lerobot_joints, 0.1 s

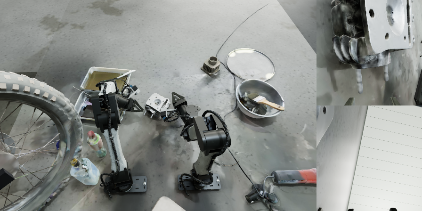R joints 8 98 23 73 -14 -102, 408 -79 161, 93 37 -2, -6 21 98, 33. L joints 11 130 98 -81 51 50, 375 110 83, -10 -81 -57, -43 -48 76, 34. Camera -190 20 968, 56 -1 -83, -3 -100 -1
{"right_j1.pos": 7.8, "right_j2.pos": 97.9, "right_j3.pos": 23.3, "right_j4.pos": 73.2, "right_j5.pos": -13.9, "right_j6.pos": -102.5, "right_grip.pos": 36, "left_j1.pos": 10.9, "left_j2.pos": 130.0, "left_j3.pos": 97.6, "left_j4.pos": -80.9, "left_j5.pos": 51.4, "left_j6.pos": 50.4, "left_grip.pos": 36}

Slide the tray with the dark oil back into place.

{"right_j1.pos": 7.2, "right_j2.pos": 98.2, "right_j3.pos": 24.4, "right_j4.pos": 75.7, "right_j5.pos": -13.9, "right_j6.pos": -103.7, "right_grip.pos": 37, "left_j1.pos": 12.2, "left_j2.pos": 125.6, "left_j3.pos": 99.2, "left_j4.pos": -80.9, "left_j5.pos": 51.0, "left_j6.pos": 53.4, "left_grip.pos": 37}
